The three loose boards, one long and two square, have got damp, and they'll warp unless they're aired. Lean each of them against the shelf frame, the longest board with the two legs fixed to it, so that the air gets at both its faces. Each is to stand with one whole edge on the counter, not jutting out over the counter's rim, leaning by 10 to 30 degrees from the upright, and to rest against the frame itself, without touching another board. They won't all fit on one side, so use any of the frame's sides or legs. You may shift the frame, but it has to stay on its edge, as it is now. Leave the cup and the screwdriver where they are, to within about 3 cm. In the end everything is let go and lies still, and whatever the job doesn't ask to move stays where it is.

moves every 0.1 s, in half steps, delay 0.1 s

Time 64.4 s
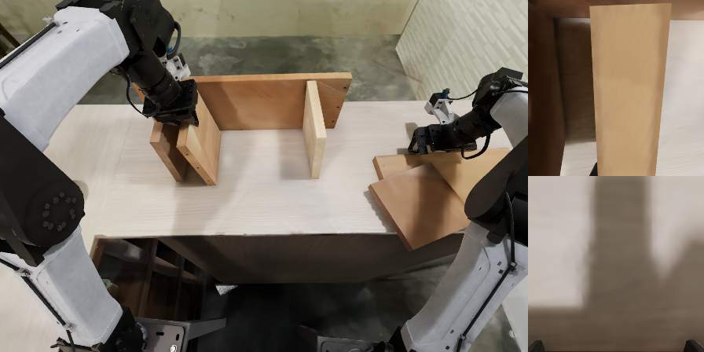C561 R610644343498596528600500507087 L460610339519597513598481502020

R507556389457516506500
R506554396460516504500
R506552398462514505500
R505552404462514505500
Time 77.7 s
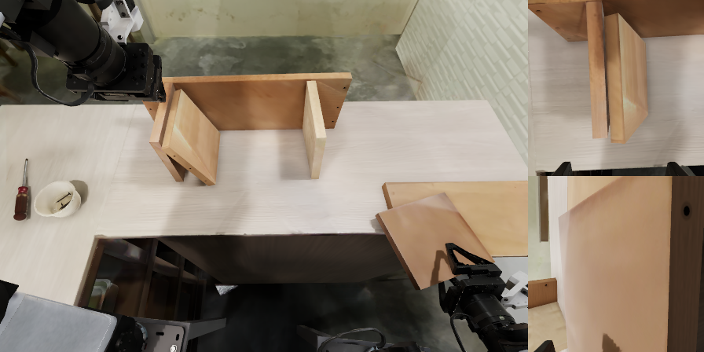C561 R594636273505550586513585450064 L451576325500592539600501497059

R495484509501500503460
R497468509502502501460
R497458509499502502470
R493456506492502504473
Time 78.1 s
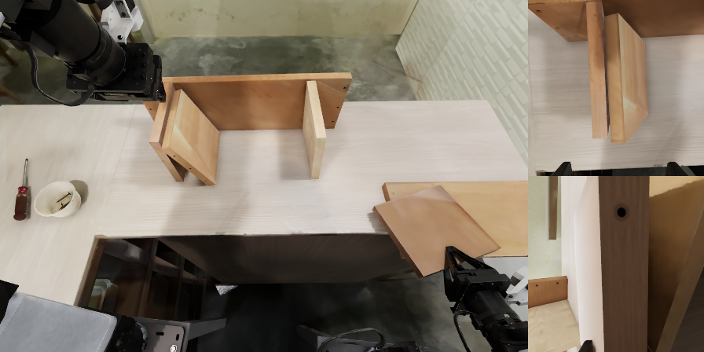C561 R594631275504546589515588454026 L451576325500592539600501497059

R492456505489504507476
R493460502486506508479
R494466500486508510481
R496478500490506509482
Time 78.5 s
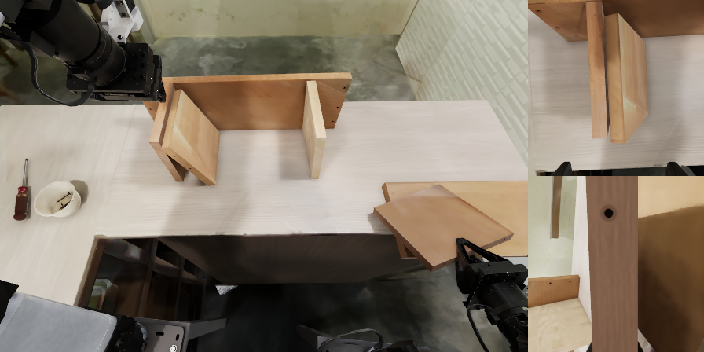C561 R594622277505547588516587453019 L451576325500592539600501497059

R497482501495504507482
R499488502
R501488503
R501488503
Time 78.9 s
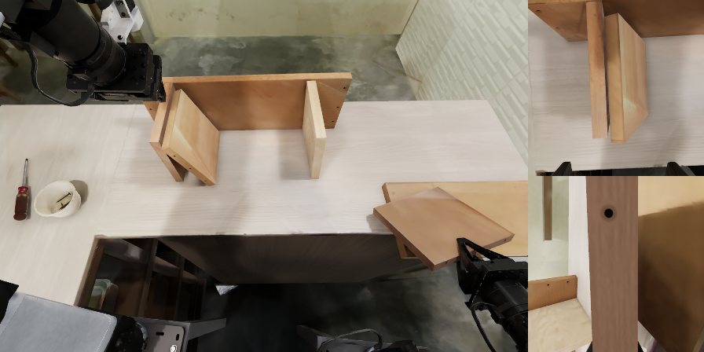C561 R593621277504551586513585449019 L451576325500592539600501497059

R501488503
R501490503
R503492503
R503492503
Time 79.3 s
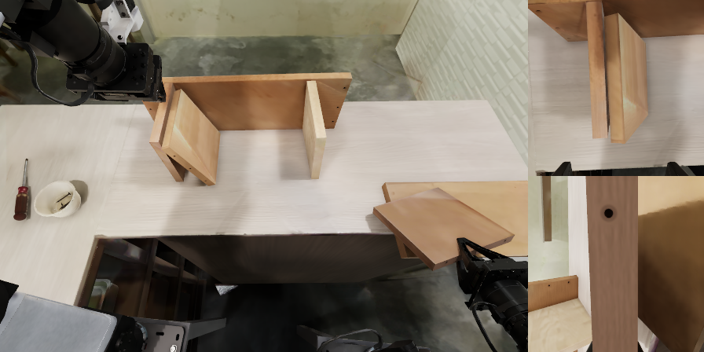C561 R593621277504551586511585449019 L451576325500592539600501497059

R503492503
R503494503
R504496501
hold
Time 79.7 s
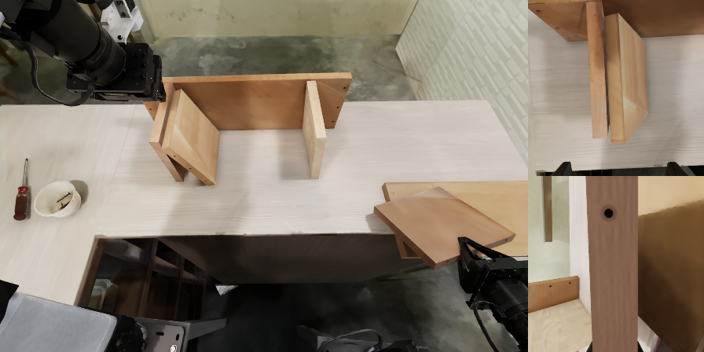C561 R593620277505551586511585449019 L451576325500592539600501497059

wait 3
R488462510488496493490
R475424521472494490490
R456408526459494485490
R442424519451498488490
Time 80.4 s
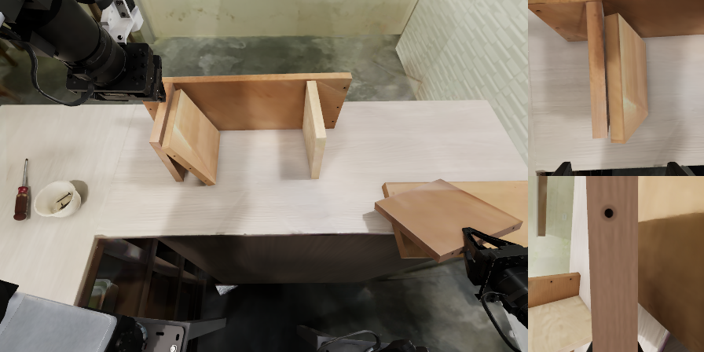C561 R592611281504554584521581446019 L451576325500592539600501497059

R431474507441506498490
R431506496434512501490
R461522484445516499490
R470520483450518492490
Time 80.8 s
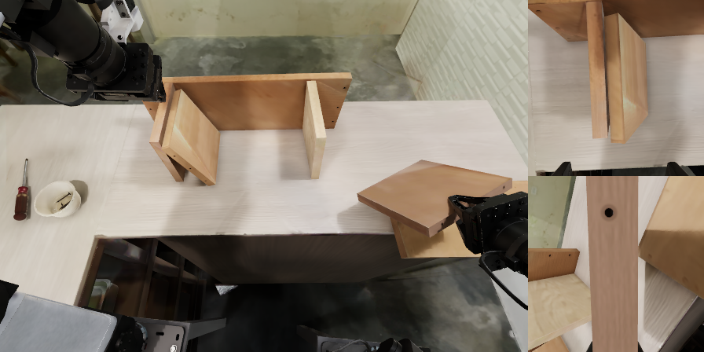C561 R577599288500569572535567435019 L451576325500592539600501497059

R471516487450516486490
R472508494459512485490
R467504498462508482490
R469506497461510477490
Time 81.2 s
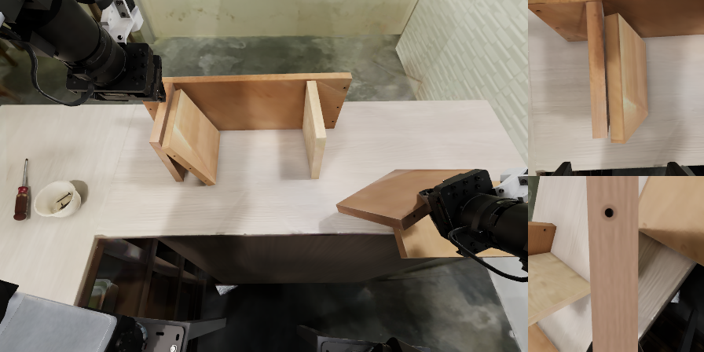C561 R567599290500582557540552425019 L451576325500592539600501497059

R471508498463508478490
R466508500466506477490
R467508498465506472490
R469508497468504471490
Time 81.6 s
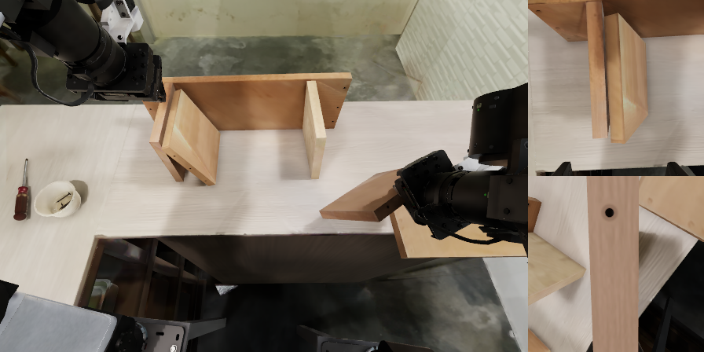C561 R558598292502589546547540422019 L451576325500592539600501497059

R463508497471498470490
R464510493473498469490
R464510493474496467490
R458510493478490468490
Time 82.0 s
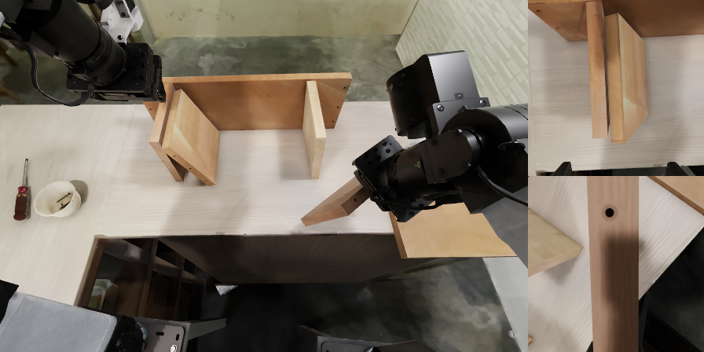C561 R545598295505594535557526422019 L451576325500592539600501497059

R459512491481488470490
R464510489483486470490
R460508487487482472490
R458508487491478471490
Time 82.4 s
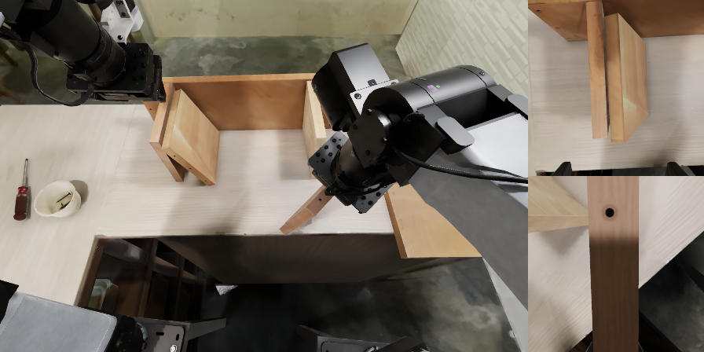C561 R531599296506596528569516429019 L451576325500592539600501497059

R467508486495480473490
R467508492496474475490
R465508502498468476490
R483506505500476477490
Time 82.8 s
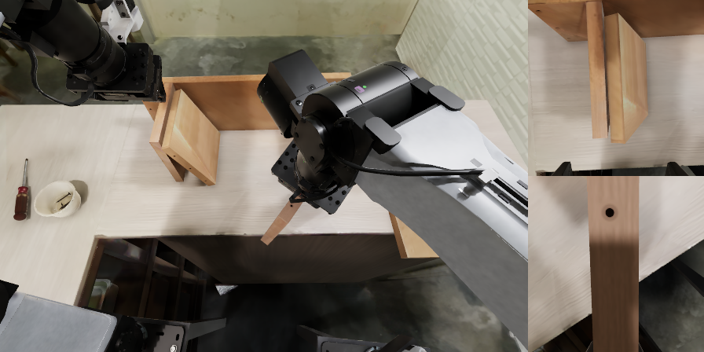C561 R517600295504596526581512443019 L451576325500592539600501497059

R484508520502470477490
R485506535503466480490
R484506560504456484490
R486508578507450488490
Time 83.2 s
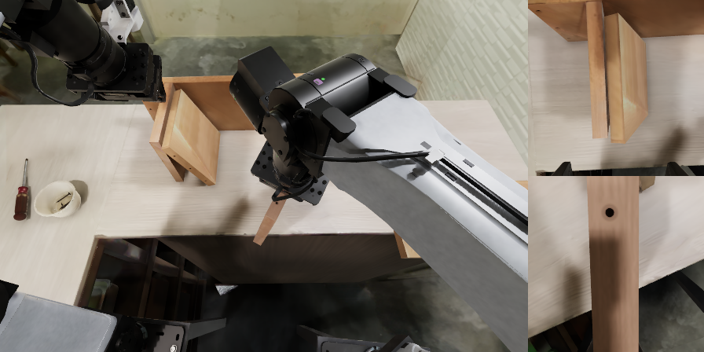C561 R509600298502596527590511457019 L451576325500592539600501497059

R500508558504462489490
R513508564504466489490
R517508570503466491490
R516508578503466492490
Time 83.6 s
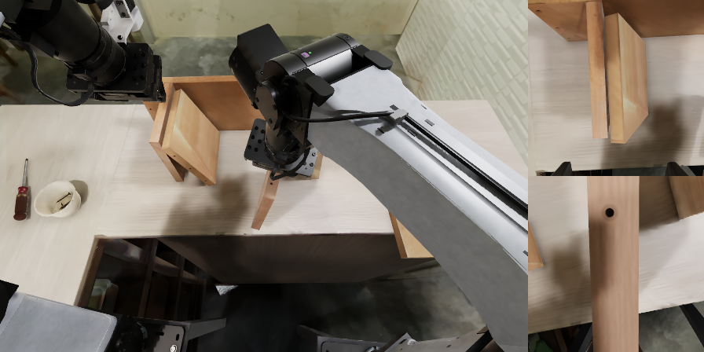C561 R505600308494595529596513477019 L451576325500592539600501497059

R518512585502470494490
R518514585500472494490
R519514586500472496490
R521514559498478493490
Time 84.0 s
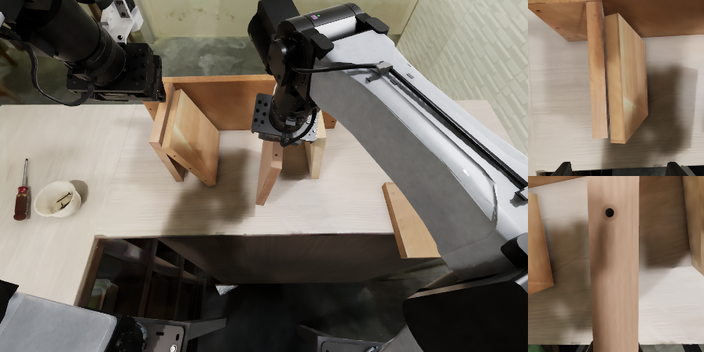C561 R505600324487594530598516491019 L451576325500592539600501497059

R528522551496482492490
R532528546495486492490
R532530552494488493490
R535532549494492493490
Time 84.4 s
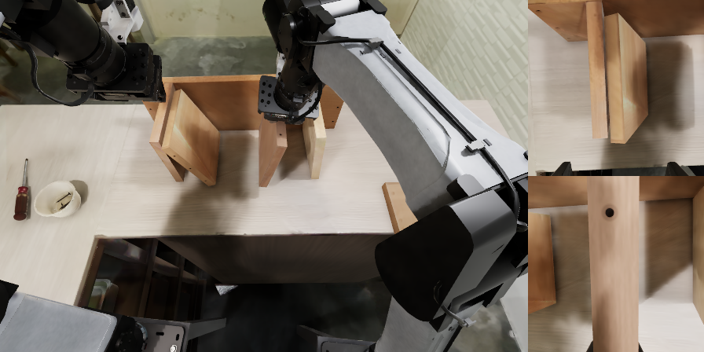C561 R506601335482593531598519500019 L451576325500592539600501497059

R532528524493494491490
R527534501493496491490
R526538488493498491490
R524540487493500491490
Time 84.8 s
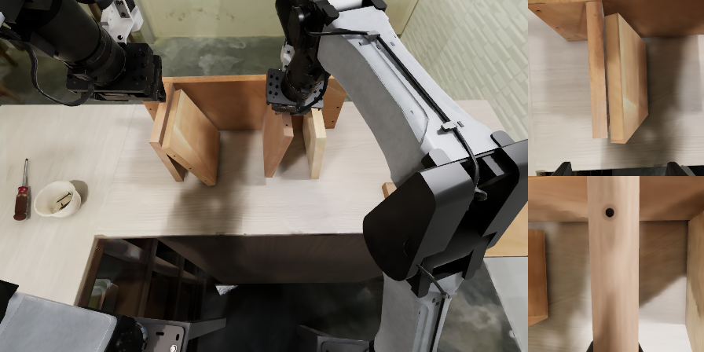C561 R509603341481593531598519503019 L451576325500592539600501497059

R527534491495502492490
R527520497500502494490
R526516499502502494490
R525514496500502494490
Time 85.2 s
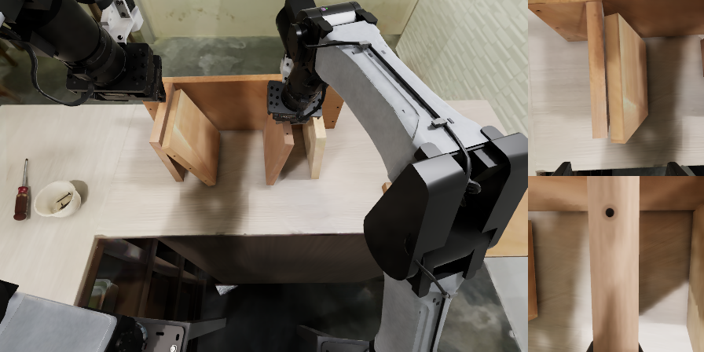C561 R509610340481595527598519504019 L451576325500592539600501497059

R524508494503502492490
R522510491501502492490
R523510489501504492490
R521508489499504491490
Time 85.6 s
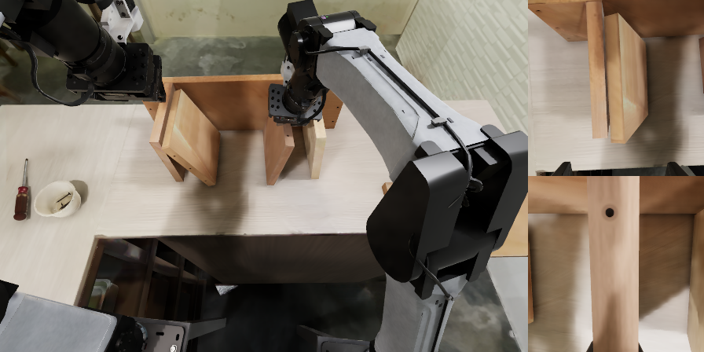C561 R510612341480594528598519505019 L451576325500592539600501497059

R524506487496504492490
R524506486495504492490
R524506486495504492490
R523506485496504492490
R523506485495504492490
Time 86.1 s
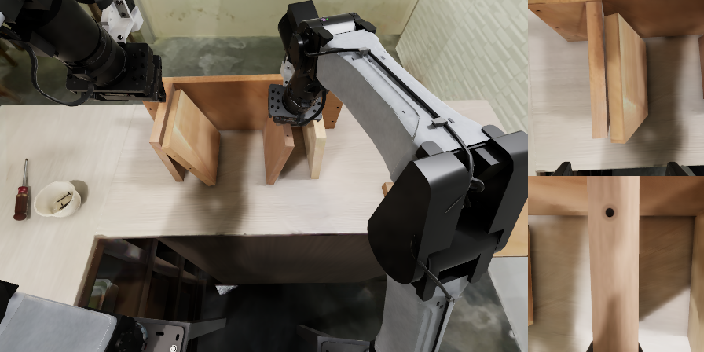C561 R510612341480594529598519505019 L451576325500592539600501497059

R522506487495504492490
R517506489496502492490
R512506490496502494490
R510506491496502494490
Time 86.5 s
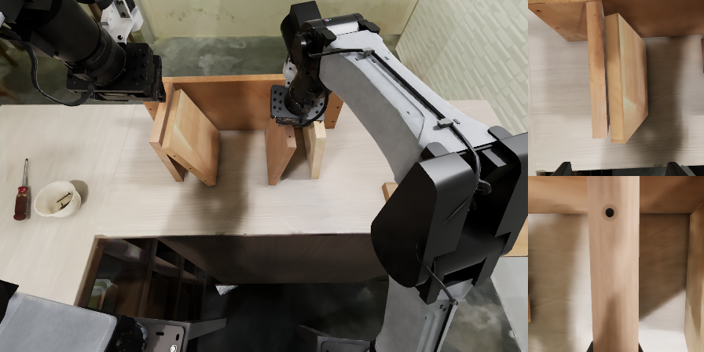C561 R511612340481594529598518504019 L451576325500592539600501497059

R507506494
R504506495
R503506497
R503504497
R503504499
R503504499
R503504499
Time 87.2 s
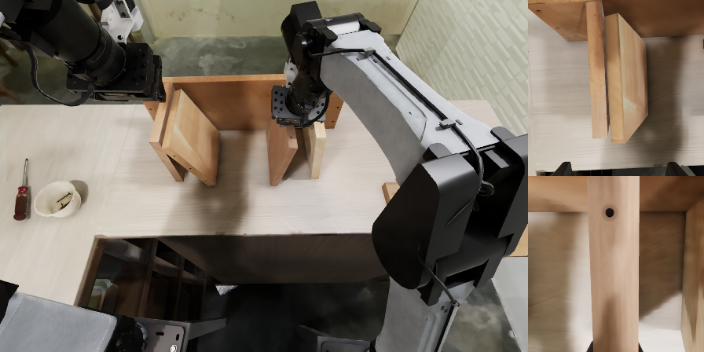C561 R512612340482594528598517504019 L451576325500592539600501497059

R503504499
R500504500
R498504499
R498504499
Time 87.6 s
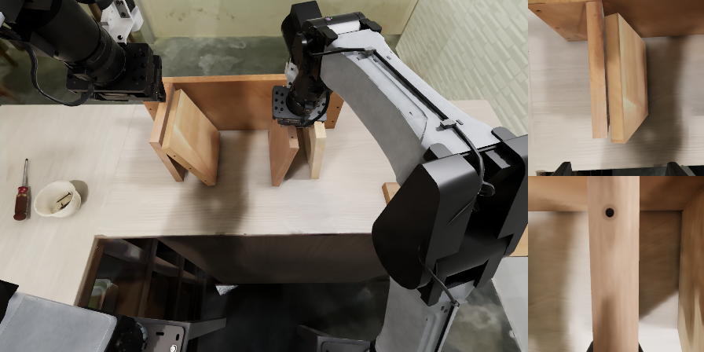C561 R512612339483594528599516504019 L451576325500592539600501497059

R497504501
R497504501
R497504501
R497504501
R499504502499500502514
R502504501499500502509
R508504503500500487510
R509502510505498476500
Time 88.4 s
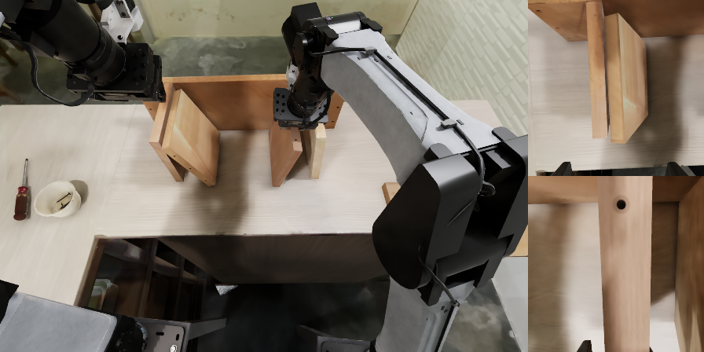C561 R514612338485596526599514503029 L451576325500592539600501497059

R512498513507498464500
R514496514506496460500
R507490511507496470500
R503488510506496483500
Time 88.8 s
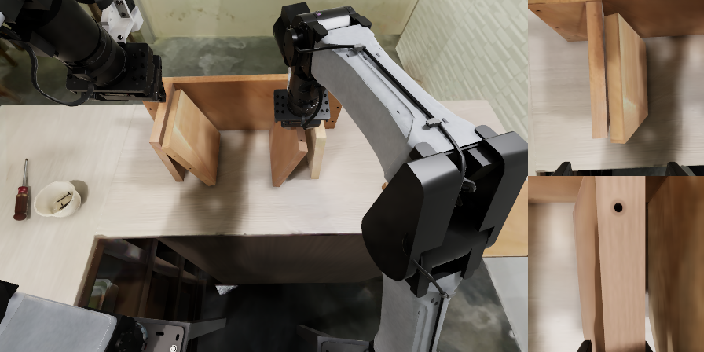C561 R517612338502597526600498502029 L451576325500592539600501497059

R509460510505496493500
R515432512505496498500
R510404514518496502500
R506396507526496505500
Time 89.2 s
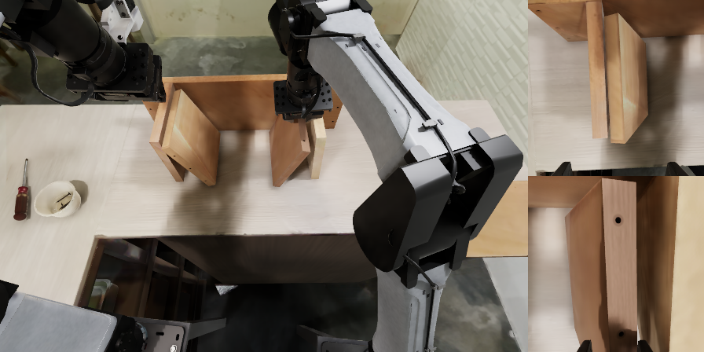C561 R519605339507596528600493502029 L451576325500592539600501497059

R520418480524506509512
R531416462528514517512
R535422464530518517506
R541434475533524521509
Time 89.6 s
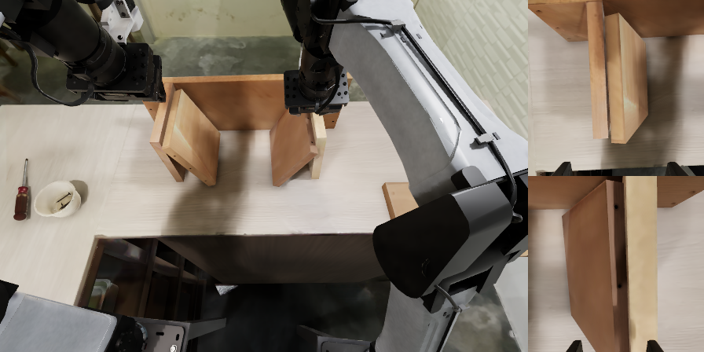C561 R523598335507595531600493499041 L451576325500592539600501497059

R543456482534524523509
R543476482530524524505
R547480483532524524507
R547476489535522526507
